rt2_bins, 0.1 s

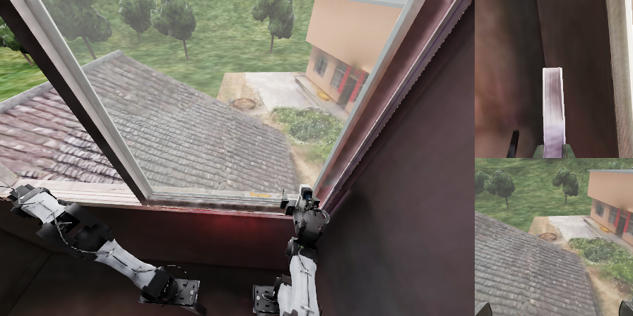R 323 -262 234, 100 -1 -4, 0 -100 1, 92. L 200 680 126, 21 32 -92, 98 -13 18, 14. Camera -99 -54 841, 70 5 -71, 7 -100 0

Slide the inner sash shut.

0 128 130 128 128 128 128 0 128 130 128 127 129 127 255
